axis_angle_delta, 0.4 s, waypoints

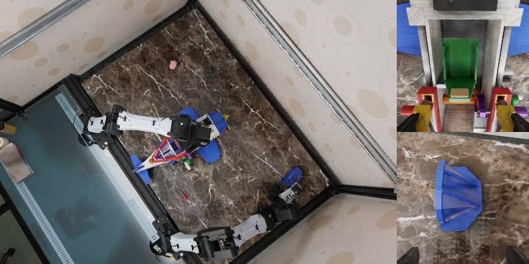R 534 -439 65, 70 10 -71, 14 -99 0, 80. L 316 0 155, 1 0 -100, -8 -100 0, 83. Camera 262 -157 1346, 9 12 -99, 81 -59 0

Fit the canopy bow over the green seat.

right position: 0.0 0.0 0.0; rotation: 0.15 0.89 -0.42 0.4; gripper: 8.1
left position: -0.2 0.1 -1.0; rotation: 0.22 -0.39 0.89 0.5; gripper: 4.1
